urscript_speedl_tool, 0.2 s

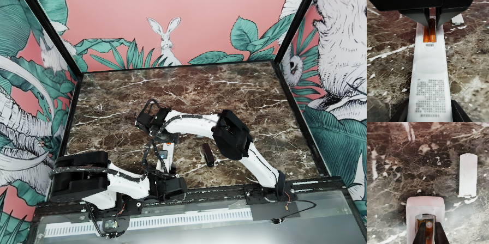R -75 817 425, 8 94 34, 100 -6 -7, 9. L -89 840 299, 6 59 80, 100 0 -8, 48. Camera 853, -1 85 52, 100 2 0

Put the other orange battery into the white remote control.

speedl(in_tool([-0.003, 0.002, 0.004, -0.01, -0.15, 0.01]), a=5) # right
rq_move(243) # right
speedl(in_tool([0.000, 0.000, 0.000, 0.00, 0.00, 0.00]), a=5) # left
rq_move(242) # left
